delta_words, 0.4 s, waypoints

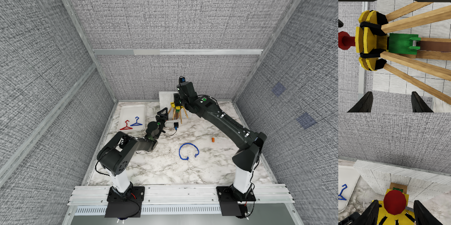R 65 469 520, -17 49 85, 98 -1 20, 50. L -18 583 493, 37 -11 92, 7 99 9, 56. Camera 796, 0 77 64, 100 0 0

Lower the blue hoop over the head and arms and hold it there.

R right 1 up 1 near 15 tipnear 1 ccw 1 tipright 1 open 1 L left 22 down 48 near 31 tipnear 8 ccw 8 tipright 2 open 1
